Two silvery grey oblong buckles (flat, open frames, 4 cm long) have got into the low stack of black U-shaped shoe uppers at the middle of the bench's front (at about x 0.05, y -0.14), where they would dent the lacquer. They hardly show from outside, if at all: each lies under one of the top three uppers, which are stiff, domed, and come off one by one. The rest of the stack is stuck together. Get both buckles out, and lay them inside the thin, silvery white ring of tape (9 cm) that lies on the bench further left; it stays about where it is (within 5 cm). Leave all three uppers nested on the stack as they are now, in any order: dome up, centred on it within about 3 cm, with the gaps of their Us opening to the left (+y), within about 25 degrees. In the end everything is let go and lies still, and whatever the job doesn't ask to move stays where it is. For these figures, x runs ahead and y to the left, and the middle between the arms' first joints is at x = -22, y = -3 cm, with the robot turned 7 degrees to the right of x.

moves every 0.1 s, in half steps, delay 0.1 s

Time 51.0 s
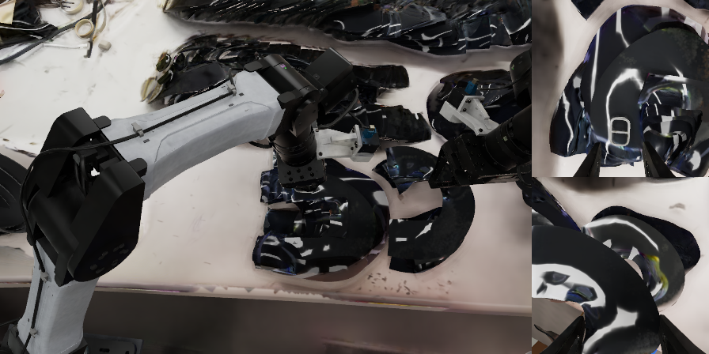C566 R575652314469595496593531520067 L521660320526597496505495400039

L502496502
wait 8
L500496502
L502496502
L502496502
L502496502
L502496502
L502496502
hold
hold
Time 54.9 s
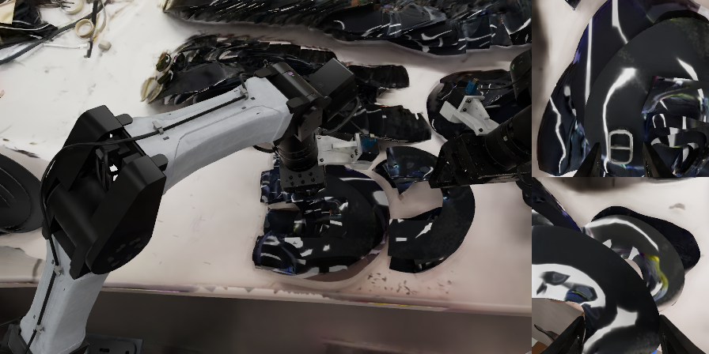C566 R575652314469595496593531520067 L522666320523597494502493400039

L496520498
L496520498
L496520496
L496520496
L496518496
L496512496
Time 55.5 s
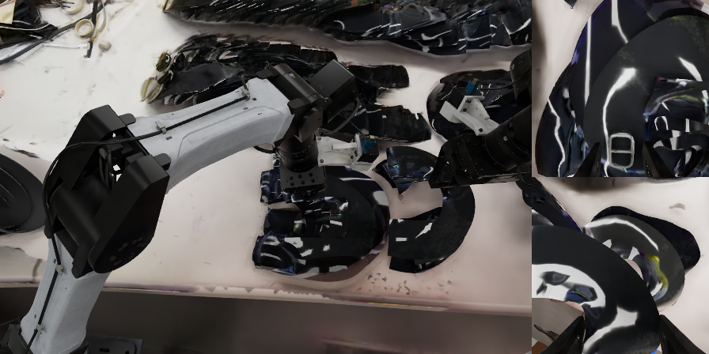C566 R575652314469595496593531520067 L522667320523597493501493400039

L496506496
L498502496
L498502496
L496502498
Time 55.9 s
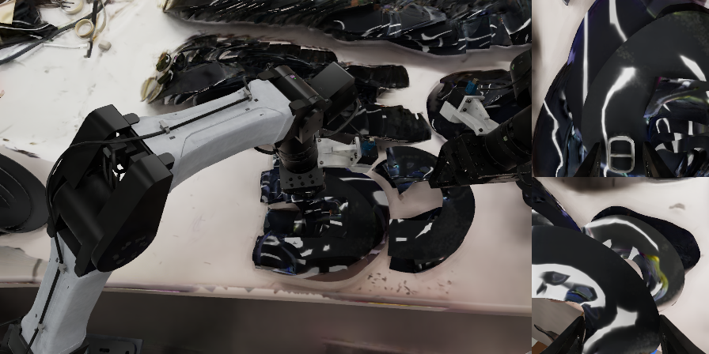C566 R575652314469595496593531520067 L522668320522597492500492400039

L496502498
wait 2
L498500500500500500495
L498500500500500500495
L498500498500500500494
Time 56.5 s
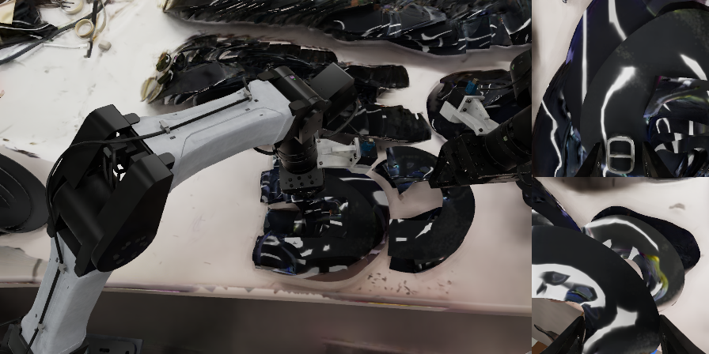C566 R575652314469595496593531520067 L521668320522597492500492400036

L498500496498500502494
L498500496498500502495
L498500498500498502494
L498500498500496502494
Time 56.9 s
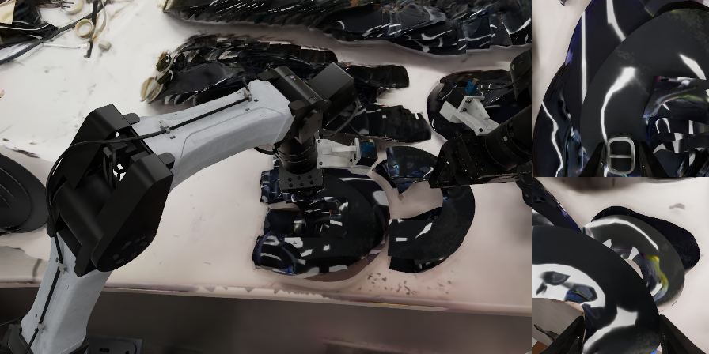C566 R575652314469595496593531520067 L522668320522597492499492400032

L498500498500496502495
L498500500498496502507
hold
L498498496498496502514
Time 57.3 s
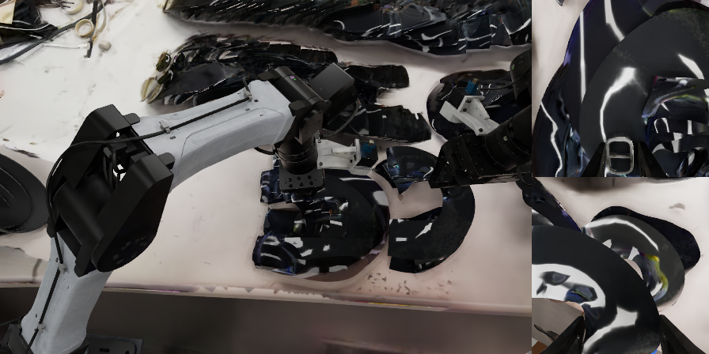C566 R575652314469595496593531520067 L522668319522597492498492400030

L497496492498496502505
L497496492
L496496494500494502495
L494496497500494502500
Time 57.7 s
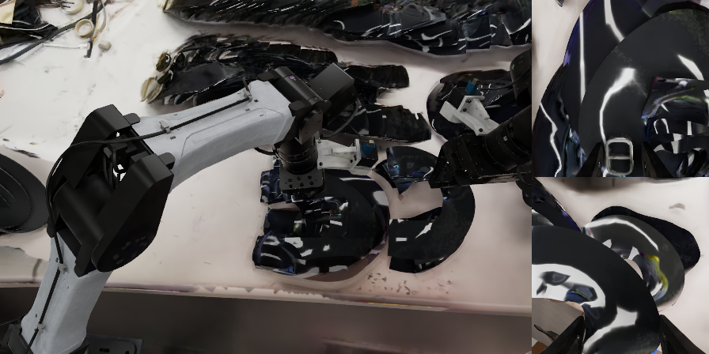C566 R575652314469595496593531520067 L522668319523597492498492400036

L494496497500494502500
L494496497498496504500
L494496497
L492496497
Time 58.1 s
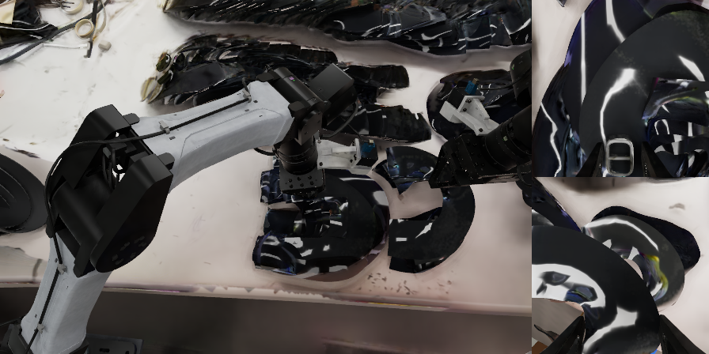C566 R575652314469595496593531520067 L522668319523597492499492400036

L492496497
L492496497
L492496497
L492496497
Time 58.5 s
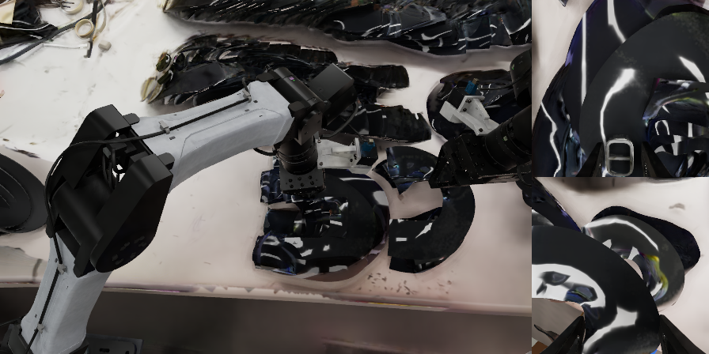C566 R575652314469595496593531520067 L522668319523597492500492400036

L492496497
L492496497
L494496497
L494498498
L496498498
